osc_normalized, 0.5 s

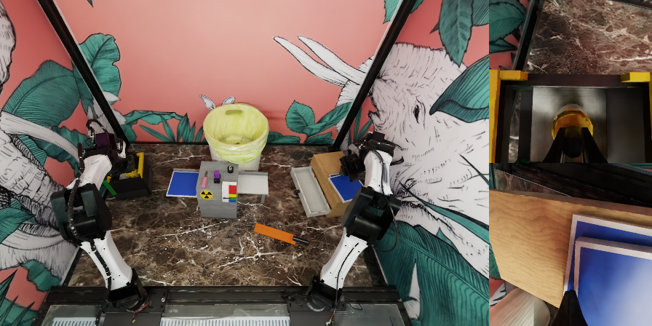R 434 -470 167, 37 10 -92, -89 -27 -38, 0. L 481 446 129, 50 11 -86, 22 -98 0, 17. Camera -122 -35 904, 63 -3 -77, -1 -100 3

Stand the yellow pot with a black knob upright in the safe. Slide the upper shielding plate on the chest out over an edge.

[-0.002, 0.005, 0.001, 0.004, -0.006, -0.009, 1.00, -0.003, 0.004, 0.013, -0.005, -0.009, 0.003, 1.00]
